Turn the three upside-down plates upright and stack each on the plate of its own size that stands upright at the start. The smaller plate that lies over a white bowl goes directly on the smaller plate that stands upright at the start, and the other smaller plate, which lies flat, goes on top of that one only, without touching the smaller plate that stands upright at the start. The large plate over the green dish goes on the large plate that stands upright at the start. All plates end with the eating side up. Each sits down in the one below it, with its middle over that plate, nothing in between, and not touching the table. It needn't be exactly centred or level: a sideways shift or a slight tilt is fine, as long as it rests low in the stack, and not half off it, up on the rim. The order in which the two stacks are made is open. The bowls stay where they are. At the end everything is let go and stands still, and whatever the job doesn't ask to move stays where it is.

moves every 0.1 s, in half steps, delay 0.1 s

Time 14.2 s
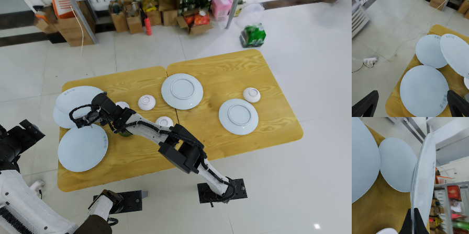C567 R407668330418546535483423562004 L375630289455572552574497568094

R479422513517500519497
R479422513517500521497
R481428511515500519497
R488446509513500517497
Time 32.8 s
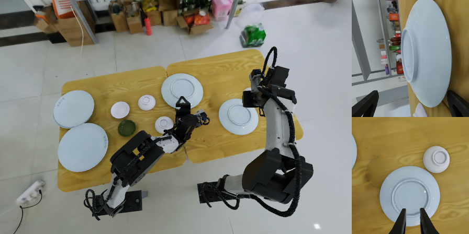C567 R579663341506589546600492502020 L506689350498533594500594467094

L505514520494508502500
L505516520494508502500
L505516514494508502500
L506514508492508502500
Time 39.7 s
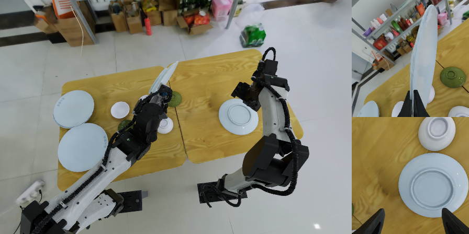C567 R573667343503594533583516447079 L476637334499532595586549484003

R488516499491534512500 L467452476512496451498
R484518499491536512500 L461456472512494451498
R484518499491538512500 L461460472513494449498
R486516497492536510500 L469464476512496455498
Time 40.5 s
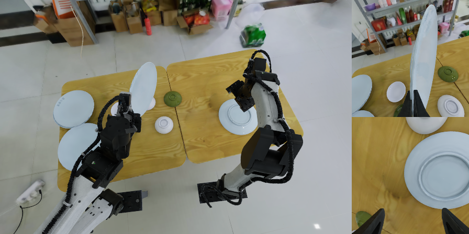C567 R568671345502596526560520422079 L458634321498535594599516496003

R484522495490540509500 L467466474514496451498
R486520495490536507500 L473470481514498455498
R486522495488538507500 L467472478514498455498
R486524495488540507500 L467474478514498453498
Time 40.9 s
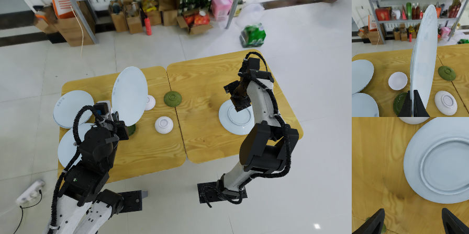C567 R565674346501598522543519412079 L446635312496537593600495507003

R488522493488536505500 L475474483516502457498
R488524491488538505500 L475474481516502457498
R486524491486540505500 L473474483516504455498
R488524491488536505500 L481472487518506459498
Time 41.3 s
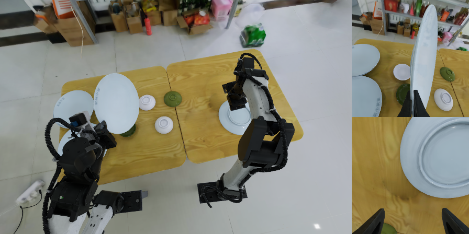C567 R562677348501598518526517405079 L435637304493540591595476518003

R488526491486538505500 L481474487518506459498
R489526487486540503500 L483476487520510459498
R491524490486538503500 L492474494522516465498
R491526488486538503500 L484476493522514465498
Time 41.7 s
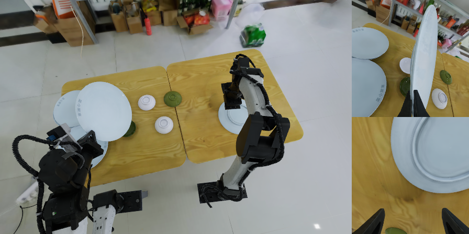C567 R560680349500599514508514401079 L425641296489543589585457531003

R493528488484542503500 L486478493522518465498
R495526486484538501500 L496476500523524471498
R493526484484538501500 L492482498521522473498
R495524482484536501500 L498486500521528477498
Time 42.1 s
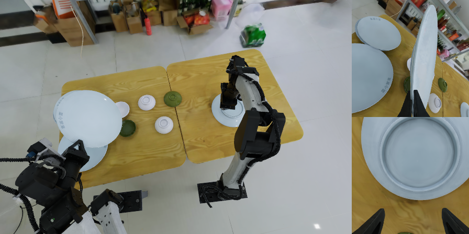C567 R558683350500599510489510401080 L415643289484544589569440542003

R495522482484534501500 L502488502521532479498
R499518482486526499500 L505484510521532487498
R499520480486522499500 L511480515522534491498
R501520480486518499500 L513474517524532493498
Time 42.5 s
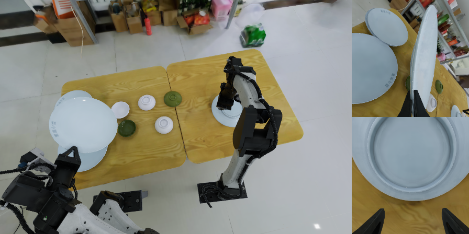C567 R557686350500600507475507404080 L410647284486546588557432545003

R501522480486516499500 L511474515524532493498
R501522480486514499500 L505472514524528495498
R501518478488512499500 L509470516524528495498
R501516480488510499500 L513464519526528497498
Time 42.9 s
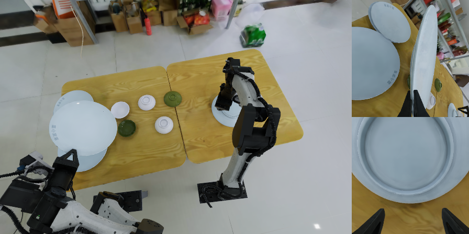C567 R557687350500600505468505405080 L408650282488548587553429546003

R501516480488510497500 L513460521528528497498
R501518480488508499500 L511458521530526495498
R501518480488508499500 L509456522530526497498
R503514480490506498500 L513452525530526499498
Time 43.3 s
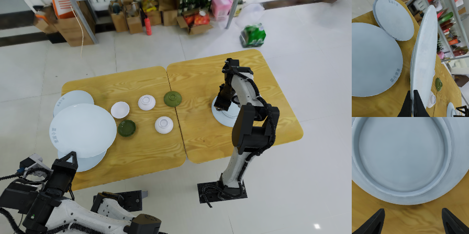C567 R556689350500600504463503407080 L407653281490550586549427548003

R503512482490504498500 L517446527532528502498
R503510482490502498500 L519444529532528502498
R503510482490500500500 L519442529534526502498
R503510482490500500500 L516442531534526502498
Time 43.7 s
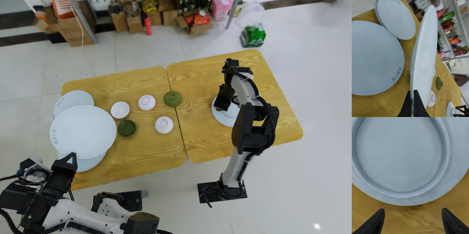C567 R556689350500600503461503408080 L407654280490551586548427549003

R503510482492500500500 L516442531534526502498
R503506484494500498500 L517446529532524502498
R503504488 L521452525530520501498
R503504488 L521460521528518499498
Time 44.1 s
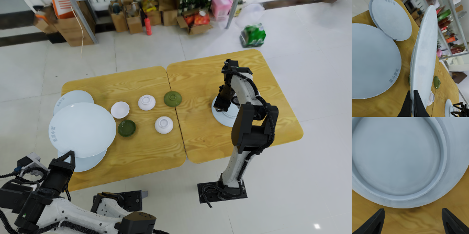C567 R557690349500600501461501408080 L406651281494548587550426544003

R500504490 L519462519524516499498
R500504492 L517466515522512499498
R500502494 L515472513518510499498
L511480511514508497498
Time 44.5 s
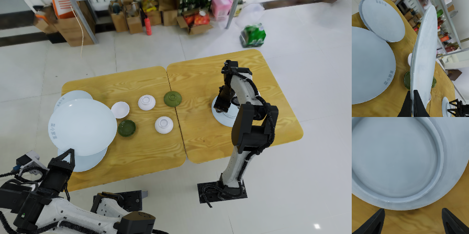C567 R557690348501600500461500408080 L407649283497543590553424538003

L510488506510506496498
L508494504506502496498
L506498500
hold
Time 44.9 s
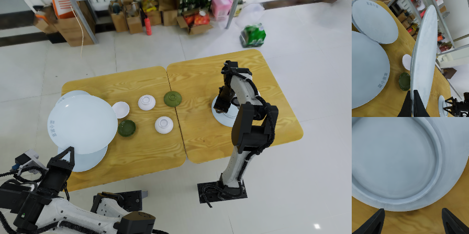C567 R557691348501600499461500408080 L408646284500537593554422532003

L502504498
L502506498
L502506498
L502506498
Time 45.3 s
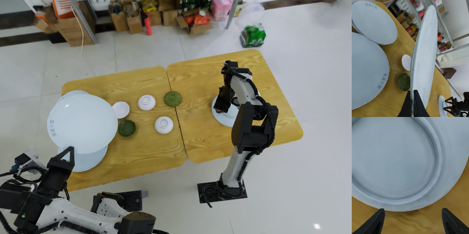C567 R557691348501600499461500408080 L408646284500537593555422531003

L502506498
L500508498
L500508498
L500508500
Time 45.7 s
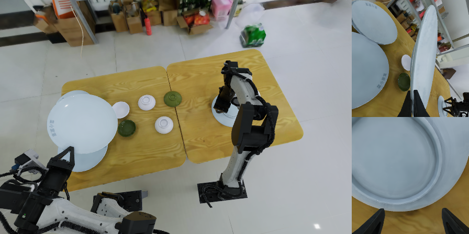C567 R557691348501600499461500408080 L408645284500537593554422531003

L502508500
L500508500
L483526485495496486498
L463544470493490474498
L465542470495490474498
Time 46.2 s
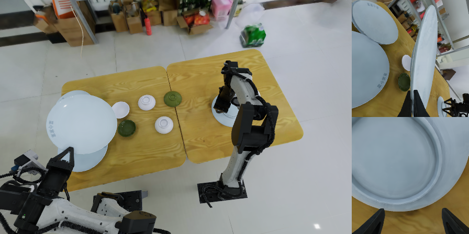C567 R557691348501600499461500408080 L408646284499537593553421532003

L468548468495492470498
L476544469497494472498
L489532477499498476498
L485538477499494472498
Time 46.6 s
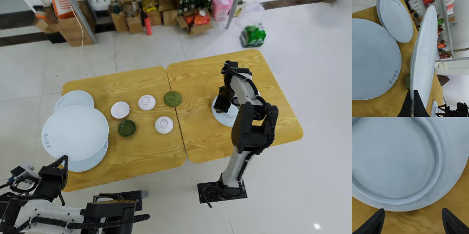C567 R557691348501600499461500408080 L398656277496542591533415541003

L485546477500492468498
L493538482499494470498
L495552482498492466498
L497562482498492466498
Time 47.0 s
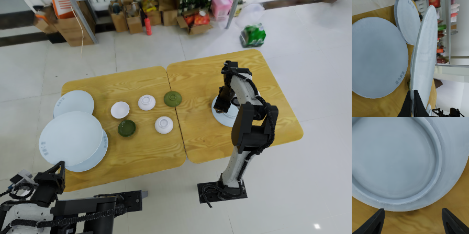C567 R557691348501600499461500408080 L393662274496543590520412543003

L499560484498492468498
L501574484497496476498
L504576490497500486498
L508580492499502488498
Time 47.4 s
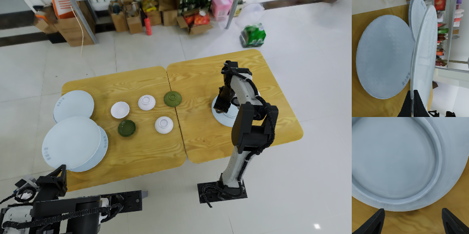C567 R557691348501600499461500408080 L390671271496544590509411544003

L508574492498504492498
L510550495500504494498
L512540497
L518536499500504494498
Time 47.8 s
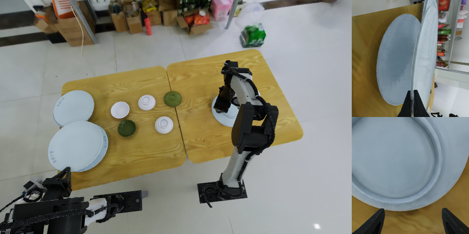C567 R557691348501600499461500408080 L388680270496545589508411545003

L524538501500504492498
L526532501500504490498
L526528501500504490498
L526528501503504488498
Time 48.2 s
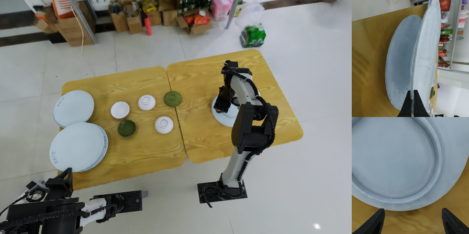C567 R557691348501600499461500408080 L387684270495545589510411545003

L528530501503504488498
L530530501503504486498
L528526503503504488498
L528520503501504488498
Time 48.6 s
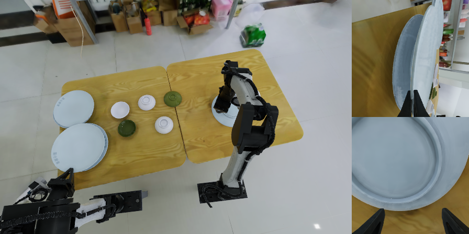C567 R557691348501600499461500408080 L387687270496545589510411545003

L528516503503504488498
L530512503503504486498
L532510504503504484498
L534510504503504484498
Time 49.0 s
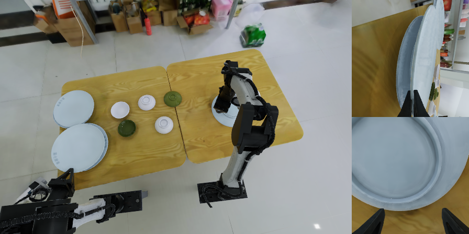C567 R557691348501600499461500408080 L387689269495545589511412546003

L534508504503504484498
L532506504503502484498
L526502503501502486498
L520500501501500488498
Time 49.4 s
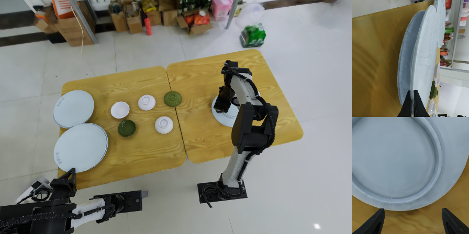C567 R557691348501600499461500408080 L388690270497545589510411545003

L516500501500500490498
L510500500500500494498
L506500500
hold
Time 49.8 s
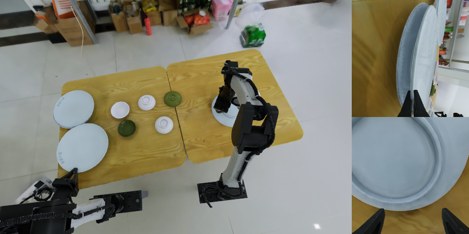C567 R557691348501600499461500408080 L391690270499545590507411545003

hold
hold
hold
R500494502500484500500 L500502492486500499518
R500488502500466500500 L499502486472500499518
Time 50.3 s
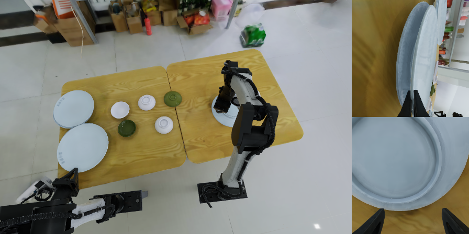C567 R557691348501600499461500408080 L391690270499544590506411544005

R500484504500452500500 L498494460470500501513
R500478508500444500500 L495490436468500500500
R501474512500442500500 L496484416470502501500
R501474516500440500500 L500476410470508503500
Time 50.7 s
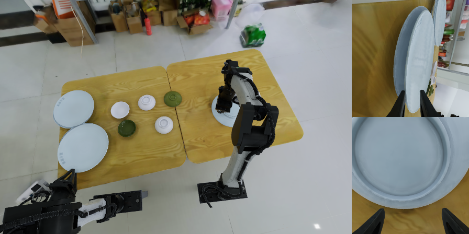C567 R556689348501600500480500402080 L390685266496547588503412547020

R501482514498442500500 L513462431470514503500
R501490512496444500500 L524452453472518501500
R502498510494454500500 L530456469474518499500
R502506510494454502500 L525448485471514511500
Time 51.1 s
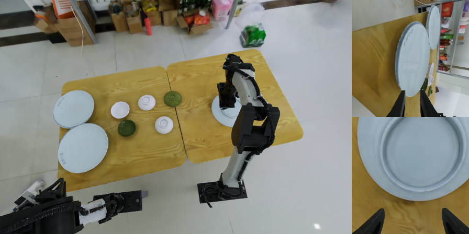C567 R556684350501600503506503400080 L387676258492548587505413549020

R501512512492454500500 L516444495467512522500
R501518512490458502500 L510446500465510526500
R501522514490460502500 L500446510465506524500
R501522512490460502500 L491450518467502520500
